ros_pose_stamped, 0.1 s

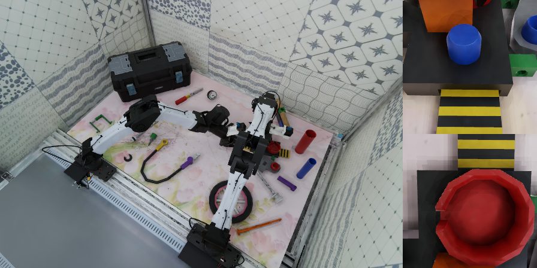R 494 -280 50, 9 -29 -95, -95 -30 0, 35. L 446 -182 15, 26 -81 -52, -95 -30 0, 39. Camera -131 -339 964, 46 30 -84, 54 -84 0
right_pose: {position: {x: 0.4942, y: -0.2805, z: 0.0501}, orientation: {x: 0.797, y: -0.583, z: 0.123, w: 0.093}}
right_gripper: {position: 0.0352}
left_pose: {position: {x: 0.4459, y: -0.1821, z: 0.0151}, orientation: {x: 0.704, y: -0.514, z: 0.395, w: 0.289}}
left_gripper: {position: 0.0393}

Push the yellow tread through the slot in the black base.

right_pose: {position: {x: 0.4810, y: -0.2761, z: 0.0234}, orientation: {x: 0.804, y: -0.578, z: 0.086, w: 0.108}}
right_gripper: {position: 0.0000}
left_pose: {position: {x: 0.4462, y: -0.1901, z: 0.0215}, orientation: {x: 0.691, y: -0.515, z: 0.414, w: 0.294}}
left_gripper: {position: 0.0000}
